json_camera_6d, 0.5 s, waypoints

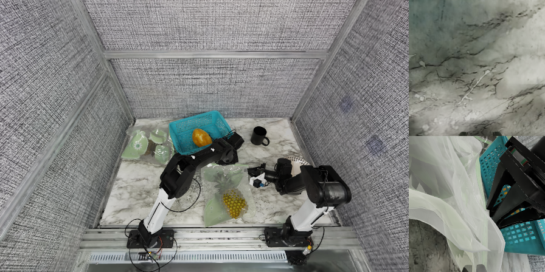R 224 184 897, -89 -15 44, 1 -96 -29, 4. L 138 142 941, 23 37 90, 97 -17 -18, 20. Camera 887, 0 -63 -78
{"right": {"position": [0.224, 0.184, 0.897], "rotation": [-0.461, 0.251, -0.851, 0.014, -0.957, -0.290], "gripper": 0.004}, "left": {"position": [0.138, 0.142, 0.941], "rotation": [-0.092, -0.912, 0.400, 0.969, -0.174, -0.175], "gripper": 0.020}}

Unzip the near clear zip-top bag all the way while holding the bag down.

{"right": {"position": [0.223, 0.182, 0.897], "rotation": [-0.466, 0.261, -0.846, 0.010, -0.954, -0.299], "gripper": 0.000}, "left": {"position": [0.196, 0.149, 0.925], "rotation": [-0.103, -0.891, 0.443, 0.925, -0.249, -0.287], "gripper": 0.019}}
